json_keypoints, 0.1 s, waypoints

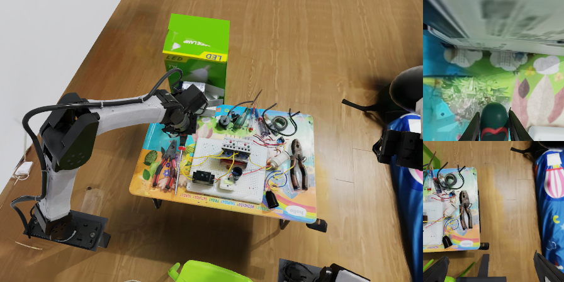R 274 -413 322, 49 0 -87, 1 -100 1, 92. L 399 116 31, 35 3 -94, 14 -99 2, 30. Camera -46 -77 814, 47 10 -88, 21 -98 0
{"right": {"points": [215.4, -413.0, 426.4, 273.4, -357.6, 321.1, 274.5, -469.4, 322.2]}, "left": {"points": [357.0, 112.9, 143.0, 402.8, 91.3, 31.3, 395.9, 141.2, 30.2]}}

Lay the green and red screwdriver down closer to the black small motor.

{"right": {"points": [215.3, -413.0, 426.4, 273.4, -357.6, 321.2, 274.5, -469.4, 322.3]}, "left": {"points": [355.3, 132.4, 203.2, 393.4, 122.3, 89.4, 391.0, 142.1, 88.6]}}
